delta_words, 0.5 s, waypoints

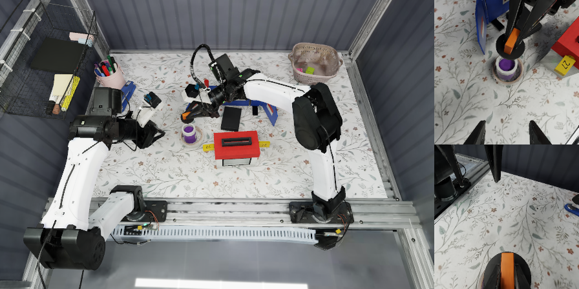R -103 684 482, -85 45 -28, -35 -8 93, 11. L -194 655 405, 48 75 45, 71 -4 -70, 40. Camera 840, -1 88 47, 100 1 0

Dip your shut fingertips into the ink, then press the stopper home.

R left 4 down 34 away 2 tipnear 1 cw 1 tipright 3 close 11 L right 5 up 12 away 3 tipaway 5 cw 2 tipright 1 open 1
